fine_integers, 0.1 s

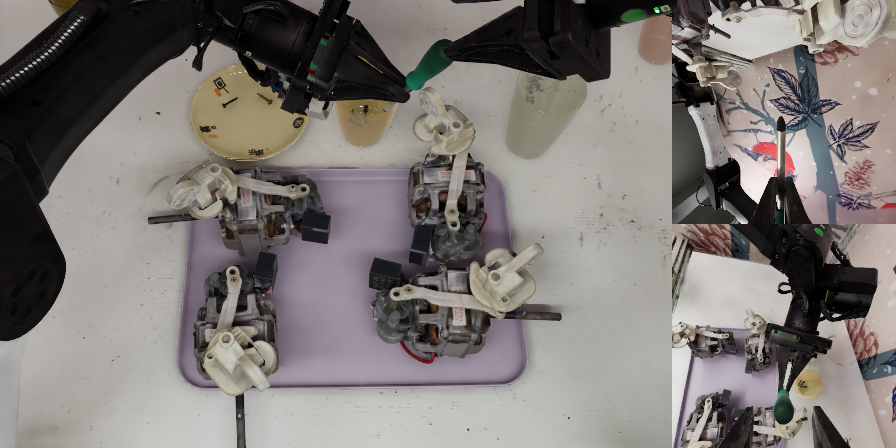R 330 -92 371, 23 75 -62, 96 -8 26, 38. L 370 -58 244, -28 -91 -31, 92 -34 18, 4. Camera -2 1 728, 44 -1 -90, -1 -100 0
33002,-9218,37059,-17413,-18163,-10948,3831,37015,-5762,24391,17588,10583,-11112,427

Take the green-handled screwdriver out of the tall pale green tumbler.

33108,-9232,36886,-17426,-18160,-10971,3826,36977,-5744,24570,17564,10472,-11130,0
